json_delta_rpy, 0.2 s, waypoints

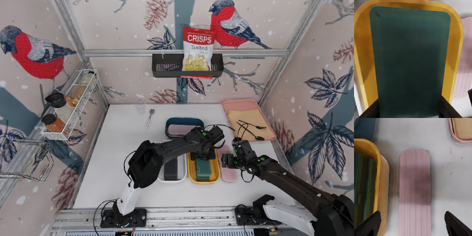R 243 -221 93, 51 8 -86, -2 -99 -10, 90. L 255 -69 111, 17 -14 -98, -2 -99 14, 69. Camera -128 74 882, 64 -1 -77, -2 -100 1

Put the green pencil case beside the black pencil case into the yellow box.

{"right": {"rotation": {"roll": 0.1, "pitch": -0.1, "yaw": 0.0}, "grip": 1.00}, "left": {"position": {"x": 2.5, "y": -5.9, "z": 3.3}, "rotation": {"roll": -0.7, "pitch": -2.4, "yaw": 1.0}, "grip": 0.30}}
